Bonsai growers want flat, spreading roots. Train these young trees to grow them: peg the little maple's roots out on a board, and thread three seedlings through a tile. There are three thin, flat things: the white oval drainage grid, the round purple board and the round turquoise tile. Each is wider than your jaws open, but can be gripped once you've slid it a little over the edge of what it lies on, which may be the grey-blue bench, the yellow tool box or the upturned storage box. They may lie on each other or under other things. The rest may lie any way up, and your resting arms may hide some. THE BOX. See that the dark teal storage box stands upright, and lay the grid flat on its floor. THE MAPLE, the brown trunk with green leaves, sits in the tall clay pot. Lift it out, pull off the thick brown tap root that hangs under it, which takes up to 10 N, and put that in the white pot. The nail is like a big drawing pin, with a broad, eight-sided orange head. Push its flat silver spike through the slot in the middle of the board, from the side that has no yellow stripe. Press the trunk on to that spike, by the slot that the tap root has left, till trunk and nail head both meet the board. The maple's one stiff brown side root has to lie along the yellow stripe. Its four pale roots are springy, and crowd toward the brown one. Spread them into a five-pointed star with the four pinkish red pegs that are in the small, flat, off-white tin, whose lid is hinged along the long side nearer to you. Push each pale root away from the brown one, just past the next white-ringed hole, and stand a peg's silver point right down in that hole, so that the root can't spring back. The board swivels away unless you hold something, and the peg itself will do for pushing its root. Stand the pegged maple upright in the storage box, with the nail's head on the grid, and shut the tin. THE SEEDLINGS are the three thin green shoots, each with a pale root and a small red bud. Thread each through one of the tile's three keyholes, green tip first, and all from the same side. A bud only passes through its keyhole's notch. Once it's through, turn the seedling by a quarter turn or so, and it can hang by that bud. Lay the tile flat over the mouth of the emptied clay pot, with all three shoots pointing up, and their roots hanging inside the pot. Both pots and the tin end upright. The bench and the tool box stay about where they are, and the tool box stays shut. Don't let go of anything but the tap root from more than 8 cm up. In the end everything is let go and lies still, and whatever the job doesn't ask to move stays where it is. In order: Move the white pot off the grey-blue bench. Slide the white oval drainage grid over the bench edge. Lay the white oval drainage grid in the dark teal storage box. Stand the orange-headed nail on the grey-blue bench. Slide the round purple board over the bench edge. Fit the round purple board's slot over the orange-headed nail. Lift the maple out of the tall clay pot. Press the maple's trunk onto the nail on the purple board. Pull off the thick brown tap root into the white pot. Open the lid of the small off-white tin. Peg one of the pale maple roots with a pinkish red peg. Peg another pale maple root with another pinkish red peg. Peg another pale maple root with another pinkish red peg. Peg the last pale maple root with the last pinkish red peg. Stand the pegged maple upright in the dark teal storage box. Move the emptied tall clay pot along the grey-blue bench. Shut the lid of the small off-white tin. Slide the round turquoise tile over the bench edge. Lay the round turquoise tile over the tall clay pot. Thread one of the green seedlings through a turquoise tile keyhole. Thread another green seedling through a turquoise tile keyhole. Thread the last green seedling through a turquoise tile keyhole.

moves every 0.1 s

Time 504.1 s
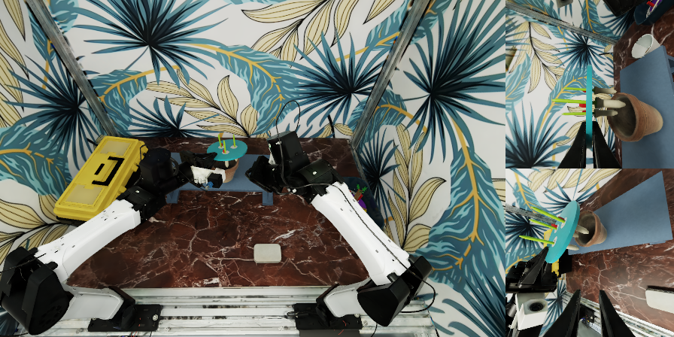C551 R502643359446568549574566490026 L476640378568516572507596472006

R499503500 L491504516520492508495
L492501512514493505495
L493501509511494503495
L493501508510494502495
L493504508509494503495
